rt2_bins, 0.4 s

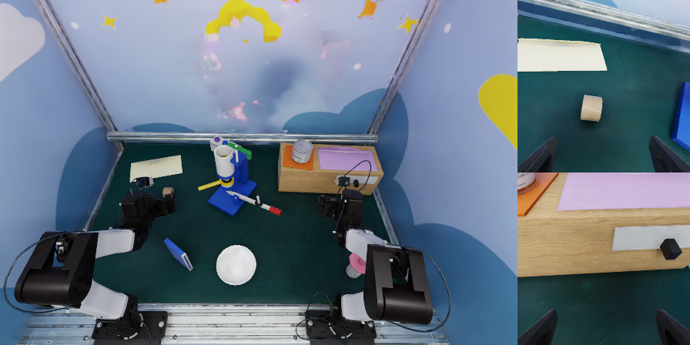R 380 -346 109, 85 -11 -52, -11 -99 2, 93. L 393 288 96, 88 -5 -47, 5 -98 20, 85. Camera -131 -47 880, 63 -2 -77, -1 -100 2

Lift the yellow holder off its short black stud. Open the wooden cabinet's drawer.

0 138 92 130 130 133 138 73 136 115 131 93 142 113 45
